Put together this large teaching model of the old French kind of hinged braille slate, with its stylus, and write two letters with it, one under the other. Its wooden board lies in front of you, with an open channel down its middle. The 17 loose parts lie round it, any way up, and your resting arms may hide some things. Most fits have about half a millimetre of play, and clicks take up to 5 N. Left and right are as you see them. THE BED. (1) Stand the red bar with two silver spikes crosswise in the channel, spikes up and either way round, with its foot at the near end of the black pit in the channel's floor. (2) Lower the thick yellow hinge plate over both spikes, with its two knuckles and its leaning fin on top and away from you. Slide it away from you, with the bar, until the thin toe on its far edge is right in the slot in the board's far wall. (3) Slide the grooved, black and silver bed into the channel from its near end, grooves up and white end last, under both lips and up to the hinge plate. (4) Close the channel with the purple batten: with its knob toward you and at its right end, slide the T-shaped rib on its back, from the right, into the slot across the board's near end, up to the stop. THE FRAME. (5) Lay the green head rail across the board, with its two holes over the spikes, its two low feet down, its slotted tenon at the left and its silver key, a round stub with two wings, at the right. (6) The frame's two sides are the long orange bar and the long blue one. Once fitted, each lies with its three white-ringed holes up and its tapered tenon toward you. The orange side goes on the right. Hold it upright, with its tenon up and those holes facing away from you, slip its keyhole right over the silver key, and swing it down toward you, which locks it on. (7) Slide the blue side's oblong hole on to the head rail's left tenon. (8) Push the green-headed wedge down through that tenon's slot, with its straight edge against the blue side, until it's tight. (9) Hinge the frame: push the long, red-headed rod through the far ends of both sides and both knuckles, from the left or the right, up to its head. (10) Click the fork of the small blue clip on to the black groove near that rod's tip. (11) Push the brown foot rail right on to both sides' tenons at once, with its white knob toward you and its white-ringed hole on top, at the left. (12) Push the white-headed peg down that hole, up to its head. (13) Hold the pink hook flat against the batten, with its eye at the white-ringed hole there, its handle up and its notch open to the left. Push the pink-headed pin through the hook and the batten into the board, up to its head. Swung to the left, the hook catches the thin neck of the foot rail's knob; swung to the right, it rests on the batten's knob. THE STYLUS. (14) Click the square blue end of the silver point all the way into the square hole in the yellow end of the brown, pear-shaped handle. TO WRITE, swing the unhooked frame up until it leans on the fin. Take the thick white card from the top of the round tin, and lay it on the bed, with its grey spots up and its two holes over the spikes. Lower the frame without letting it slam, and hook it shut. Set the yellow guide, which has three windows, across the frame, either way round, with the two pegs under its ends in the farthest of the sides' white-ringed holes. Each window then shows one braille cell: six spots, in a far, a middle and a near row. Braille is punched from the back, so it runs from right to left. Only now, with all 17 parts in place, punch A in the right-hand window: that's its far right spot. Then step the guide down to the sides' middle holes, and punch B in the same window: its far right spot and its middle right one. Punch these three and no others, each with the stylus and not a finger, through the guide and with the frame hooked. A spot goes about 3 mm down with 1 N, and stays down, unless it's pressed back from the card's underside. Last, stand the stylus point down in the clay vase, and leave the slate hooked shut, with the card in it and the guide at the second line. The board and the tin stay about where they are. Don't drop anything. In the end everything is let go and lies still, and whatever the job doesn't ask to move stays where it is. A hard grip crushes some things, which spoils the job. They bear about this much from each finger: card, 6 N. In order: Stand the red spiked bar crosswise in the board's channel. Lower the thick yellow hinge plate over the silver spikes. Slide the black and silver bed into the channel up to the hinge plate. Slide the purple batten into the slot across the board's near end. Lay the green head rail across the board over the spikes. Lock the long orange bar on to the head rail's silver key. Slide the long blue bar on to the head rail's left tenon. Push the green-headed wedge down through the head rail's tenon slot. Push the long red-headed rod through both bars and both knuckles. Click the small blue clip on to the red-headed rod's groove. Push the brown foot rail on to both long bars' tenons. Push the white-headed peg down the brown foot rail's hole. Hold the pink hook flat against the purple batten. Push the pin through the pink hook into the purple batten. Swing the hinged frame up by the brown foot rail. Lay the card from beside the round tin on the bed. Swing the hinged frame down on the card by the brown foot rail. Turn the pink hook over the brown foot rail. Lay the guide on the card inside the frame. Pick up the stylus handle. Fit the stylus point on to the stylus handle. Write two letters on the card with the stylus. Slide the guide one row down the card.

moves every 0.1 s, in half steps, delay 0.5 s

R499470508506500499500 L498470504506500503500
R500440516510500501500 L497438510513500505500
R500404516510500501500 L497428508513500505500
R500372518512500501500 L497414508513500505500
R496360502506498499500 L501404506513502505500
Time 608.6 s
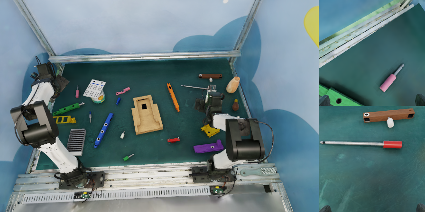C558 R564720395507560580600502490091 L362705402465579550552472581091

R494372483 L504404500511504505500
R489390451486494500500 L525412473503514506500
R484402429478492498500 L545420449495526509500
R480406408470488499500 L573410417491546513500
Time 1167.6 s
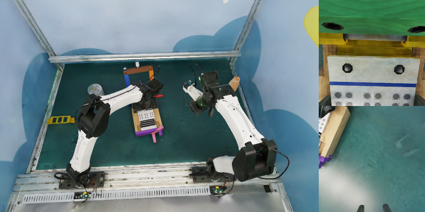C558 R537694367474590534580500561018 L479727386493596527596500527084

L502498498500502500507
L506496497500504500507
L508496497
L510494497
L516466502505504491500
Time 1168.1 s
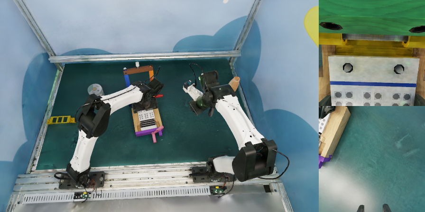C558 R537694367474590534580500561018 L479727386493596527596500527084

L523436508511504487500
L523428504511504487500
L522418500511502487500
L522398496511502487500
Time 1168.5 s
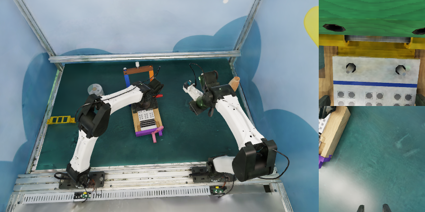C558 R537694367474590534580500561018 L478728386492596527596501527090

L522382496511502487500
L517354490511502487500
L512334483509502489500
L500312484513504490500
L490300487517506494500
L483302508532508498500
L479308528545512503500
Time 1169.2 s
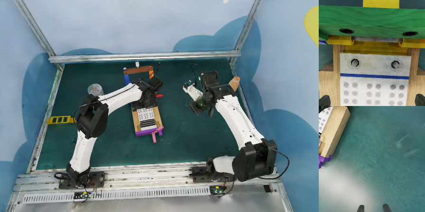C558 R537694367474590534580500561018 L478721386492596528596500528090

L478316553562512511460
L478316573576512514460
L474334577580506517464
L475346579584502517484
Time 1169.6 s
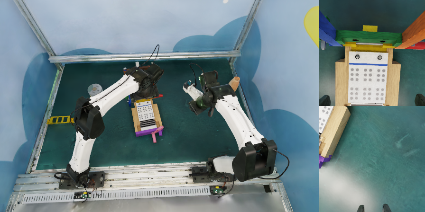C558 R537694367474590534580500561018 L480698388495593535596495528090

L479378561574498514492
L485402550565496509500
L496420535552498500500
L501428524542500493500
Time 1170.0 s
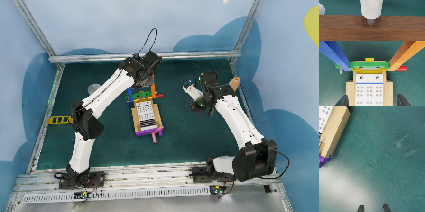C558 R537694367474590534580500561018 L477679397490581558597496523047

L510442517529502491500
L516456514521502492500
L515454508517504492500
L515458504513504492500
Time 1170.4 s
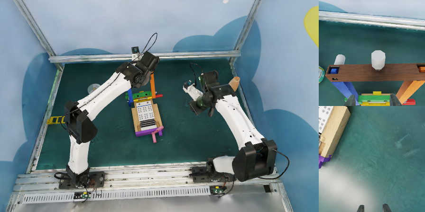C558 R537694367474590534580500561018 L472672406480561577597503523036

L512462503511506493500
L512464501509506493500
L512464501509506493500
L512464501509506493500
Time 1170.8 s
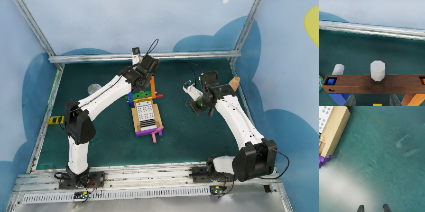C558 R537694367474590534580500561018 L472673409478554581597503525036

L512462501509506493500
L514464500509506493500
L512464501509506493500
L512464501509506493500
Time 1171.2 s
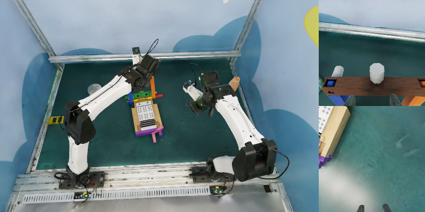C558 R537694367474590534580500561018 L472672409478553582597502525036

L512464499509506493500
L512464499509504493500
L512464499509504493500
L512462499509504493500
L512462501509504493500
L512464501509506493500
L512464501509506493500
L514464498509506493500
L514464498509506493500
L512464499509506493500
L512464499507504493500
L512464499509506493500
L512462499509506493500
L512462501509504493500
L512462499509506493500
L512462499509506493500
L508478499506502495500
L504490500502502498500
L502500500500500500500
L504496500502502498500
L508490499
L512480499505504493500
L514470498507504493500
L516466498507506491500
L518462498509506491500
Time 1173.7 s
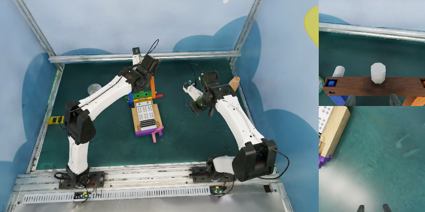C558 R537694367474590534580500561018 L472673409477553582597504525036

L518460500509506491500
L518456500511506489500
L518452500511506489500
L518448500511508489500
L518448500511506489500
L518448500513506489500
L518448500513506487500
L518450500511506489500
L518450500511506489500
L518448500511506489500
L518450500511506489500
L518450500511506489500
L518452500511506489500
L518452500511506489500
L518452500511506489500
L518452500511506489500
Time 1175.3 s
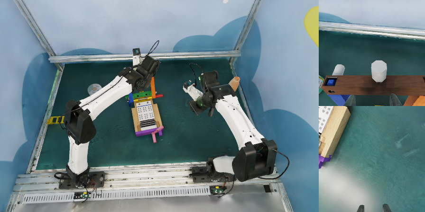C558 R537694367474590534580500561018 L472674409476553581597505525036

L518452500511506489500
L516454500511506489500
L514462498509506491500
L508470497505504493500
L504474496503504494500
L502474496504504496500
L502478496504504496500
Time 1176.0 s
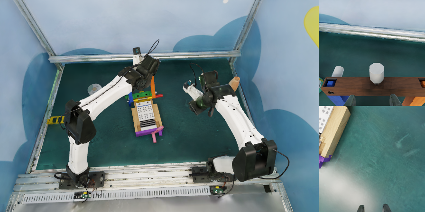C558 R537694367474590534580500561018 L473672409477552582597503525036

L502478496504504496500
L502478496504504496500
L502480496502504496500
L501480494502504496500
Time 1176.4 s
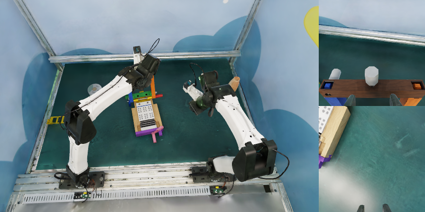C558 R537694367474590534580500561018 L474670409479551583597501524036

L501480494502504496500
L501480494502504496500
L496488502502502496500
L491498511502500498500
L488498517
L489498523502502496500
L487504528
L487508530
L495510525
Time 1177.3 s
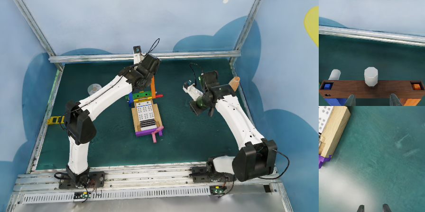C558 R537694367474590534580500561018 L474670410479551584597501524036

L499514524
L501518524
L501522526
L501524526
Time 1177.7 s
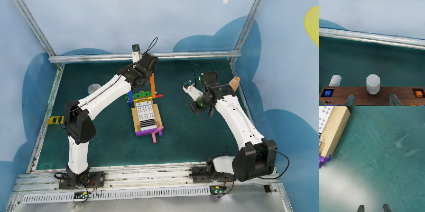C558 R537694367474590534580500561018 L472669412479550584597499524036

L501528524
L502526520
L502524518
L502524516
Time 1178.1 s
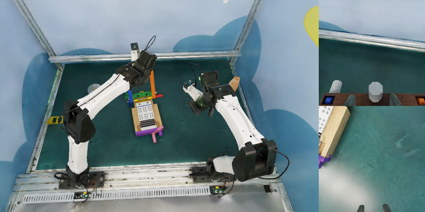C558 R537694367474590534580500561018 L471669414480549585597498524036

L502524516
L502524514
L501522512
L503514508
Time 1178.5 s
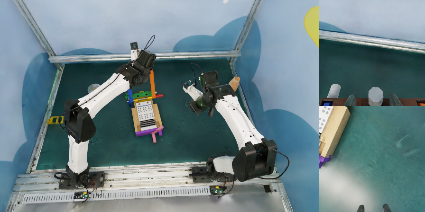C558 R537694367474590534580500561018 L471669415480549585597498524036

L503512508
L501512508
L501512508
L501512508
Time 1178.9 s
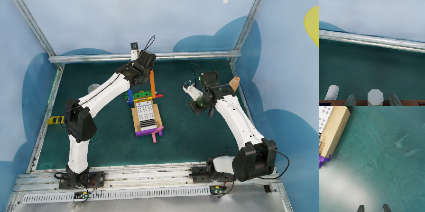C558 R537694367474590534580500561018 L471671416480550584597498524036

L501512508
L501512508
L501512506
L502508504
L502504504
L502504502
L502504502
L500504502
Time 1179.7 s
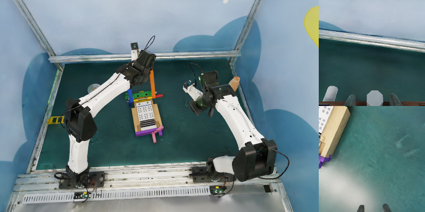C558 R537694367474590534580500561018 L471671416480550584597498523036

L502504502
L502504502
L500504502
L500504502
L502504502
L500504502
L500504502500502500495
L500504502500502500495
L500504502500502500495
L500506500498500500495
L498508498498500500495
L498508498498500500495
L498508498498500500495
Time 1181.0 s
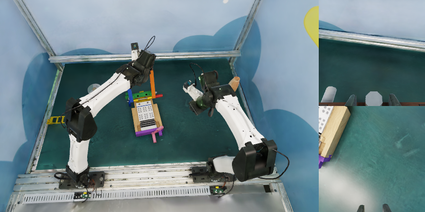C558 R537694367474590534580500561018 L471671417481550584597498523033

L498508498498500500495
L498508498498500500495
L498508498498500500495
L498508498498500502495
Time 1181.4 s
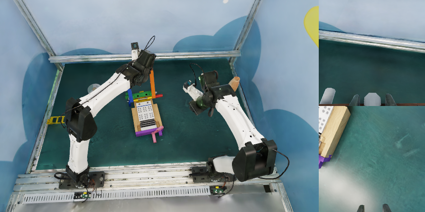C558 R537694367474590534580500561018 L472671417481550585597498523026

L498506498498500502495
L498504498498500500495
L498504498500500500495
L498504498500500500495
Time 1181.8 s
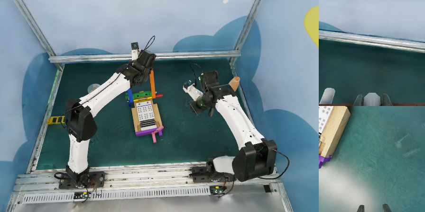C558 R537694367474590534580500561018 L472671417482550585597498522019

L500504498498500500508
L500502496
L500504496
L500504496
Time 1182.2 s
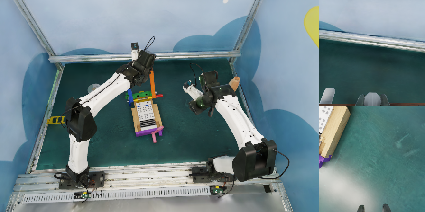C558 R537694367474590534580500561018 L472672417482550585597498522016

L500504496
L500504496
L500504496
L500504496
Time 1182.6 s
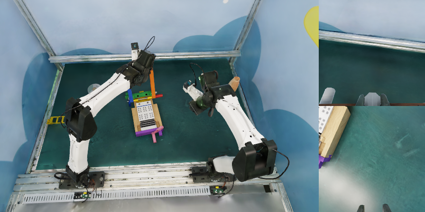C558 R537694367474590534580500561018 L472672417482550585597498522015

L500502496
L500502496
L500502496
L500504496
L500502496
L500502498
L500502498
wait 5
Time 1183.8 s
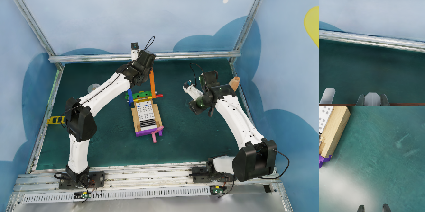C558 R537694367474590534580500561018 L472672417482550585597498522015

hold
hold
hold
hold
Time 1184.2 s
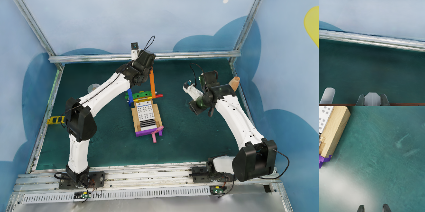C558 R537694367474590534580500561018 L471672417482550584597498522015

hold
L505502491
L510500483
L516498464
L516494448
L522494423
L523496403
L526502390
L526508390
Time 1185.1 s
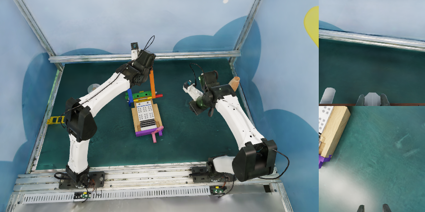C558 R537694367474590534580500561018 L471672417481550584597498523015

L517510416
L515516420
L515522416
L514520424
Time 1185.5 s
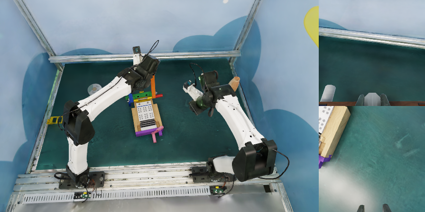C558 R537694367474590534580500561018 L474670408480549585597499524016

L513528420
L513532420
L510530430
L512536428
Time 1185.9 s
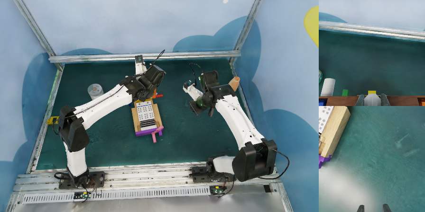C558 R537694367474590534580500561018 L477670395480549585597499524016

L510542426
L507538435
L509544433
L507548433
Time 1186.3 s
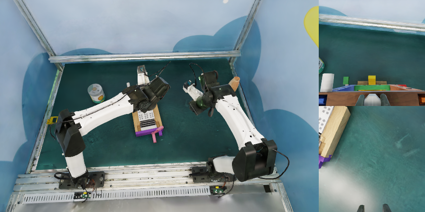C558 R537694367474590534580500561018 L480674384480549585597500523016

L506542443
L506550441
L506554443
L505548451
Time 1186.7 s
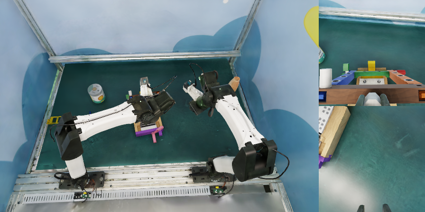C558 R537694367474590534580500561018 L483679374480549585597500522016

L507556453
L507560453502498498500
L506554461
L506562461
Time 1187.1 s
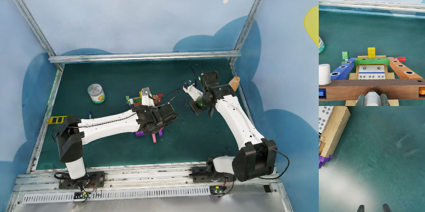C558 R537694367474590534580500561018 L484686366481550584597500522016

L504566463
L503556470
L503564472
L503570473
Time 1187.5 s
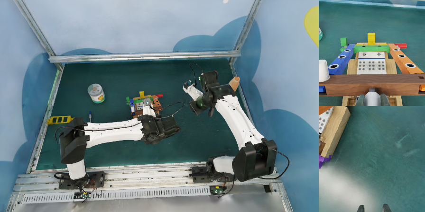C558 R537694367474590534580500561018 L486694358481551584598500522016

L500554480
L500554484
L499548488
L499538490
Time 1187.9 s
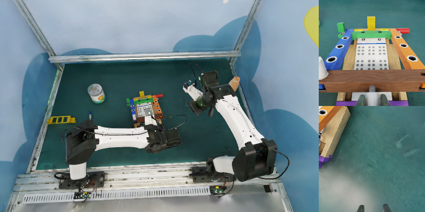C558 R537694367474590534580500561018 L487704353481552583597500522016

L497538490
L497534492
L495524494
L495522494
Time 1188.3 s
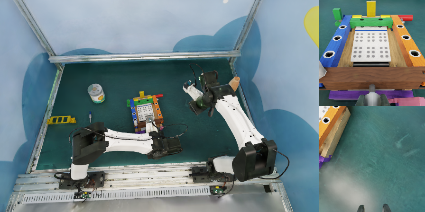C558 R537694367474590534580500561018 L488713350481552583597499523016

L496520496
L496524496504502502500
L496524496504502504500
L496518496504502504500
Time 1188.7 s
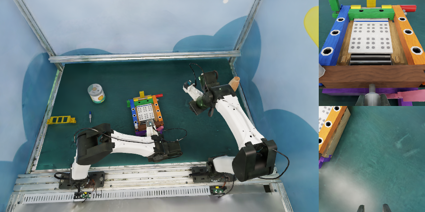C558 R537694367474590534580500561018 L488719349481552583597498523016

L496516496504502504500
L494516497
L493516495
L493516495
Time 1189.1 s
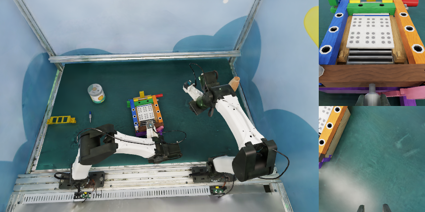C558 R537694367474590534580500561018 L488723348481552583597498523016

L494514497
L494512497
L496510496
L496510496
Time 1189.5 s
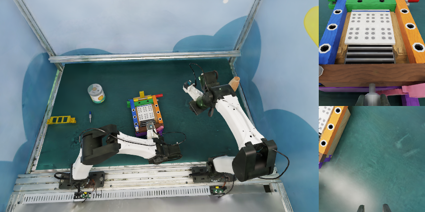C558 R537694367474590534580500561018 L488725348481552583597499523016

L496510496
L496510496
L496510496
L496508496
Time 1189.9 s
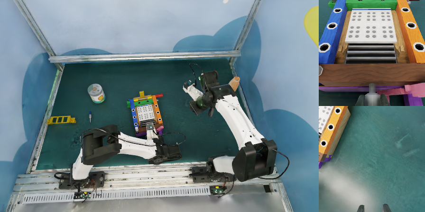C558 R537694367474590534580500561018 L488726348481552583597499523016

L496508496
L496508496
L496508496
L496508496
L496508496
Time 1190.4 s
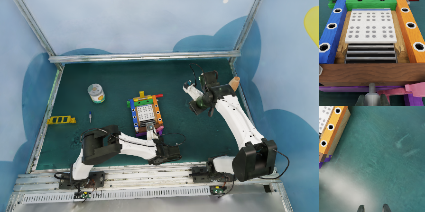C558 R537694367474590534580500561018 L488726348481551584597499523016

L496506496
L496506496
L496504496
L496504496
L496504496
L496504496
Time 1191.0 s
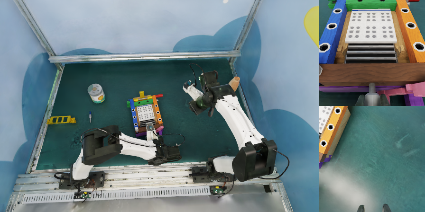C558 R537694367474590534580500561018 L488726348481550584597499523016

L496504496
L498504496
L498504496
L498504496
L498504496
L498504496
L498504496
R492508501500492502500 L498494502502500500520
R482516502503482506500 L499484508508498499520
R461536494499462512507 L499482510508498499512
R442556486496442517507 L501480512508498499500
R425568476497424525508 L509472507510500499500
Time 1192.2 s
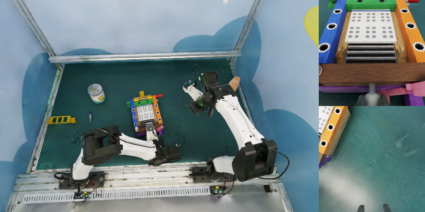C558 R537694367474590534580500561018 L488726348481550585597498522016

R412572472500412532500 L517468504510500497500
R408564468507406544506 L517464492508500497500
R404554468512404551500 L518460484508500499500
R406542468519406560506 L508436485504500498500
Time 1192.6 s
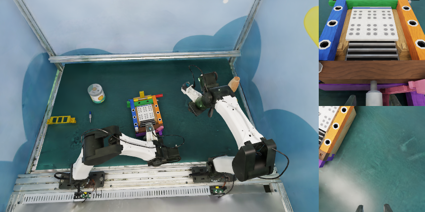C558 R534697366469590531574502568022 L487727348481550584597498523035

R408532466524410568500 L499416488500498498500
R416520467526422570500 L466396516487494508500
R426512470528432569500 L442374539475492511500
R443500472523448560500 L402370563456496519500
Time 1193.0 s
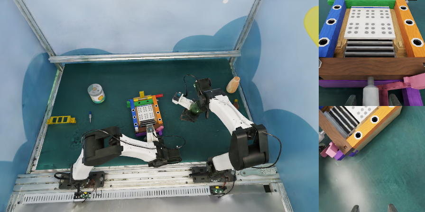C558 R524710362449585511542513590031 L489726346483550585597496522035

R455494475516460551500 L370378577441500529500
R469488475508474535500 L354396567429516530500
R479488478503484524500 L357410552422532525500
R486488479498490516500 L367422531425550512500
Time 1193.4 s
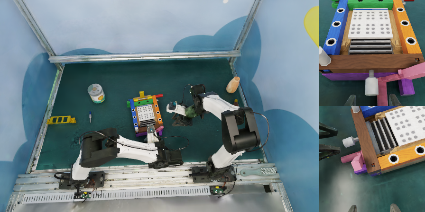C558 R513717358428569492500512599035 L488720344481554582597499523035

R490492481495494511500 L379424519432560500500
R492494481493496509500 L396434504444572488500
R492496479491496507500 L407440496456580481500
R492496479491496507500 L423444495475588473500
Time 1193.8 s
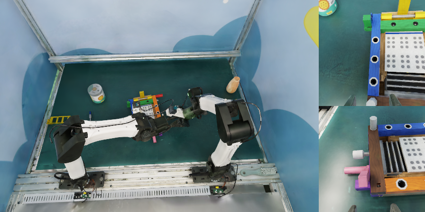C558 R507718357418555485481499598035 L468705357471573562595514528035

R494496479491496507500 L431446494490592469500
R494496479491496507500 L449462494509588471500
R494496479489496507500 L464474500523584473500
R494496479489496507500 L484486504528568481500
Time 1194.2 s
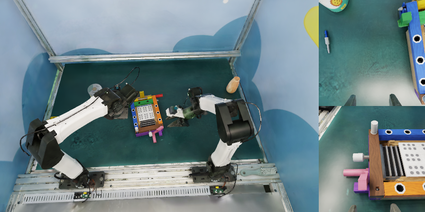C558 R507717357417553485480496598035 L446697361481591537598519505035

R494496479489498507500 L496486517532554484500
R494496479489498507500 L507482523529538491500
R494498479489498507500 L507478525523524493500
R494496479489498507500 L507470525522514496500
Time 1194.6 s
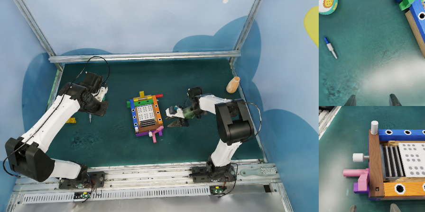C558 R507717357417553485479496598035 L431693360506596528596502472035

R494496479489498507500 L503470524520508498500
R494496479489498507500 L500472522518506498500
R494496479489498507500 L498472520518504498500
R496496478489498505500 L498472520518504498500
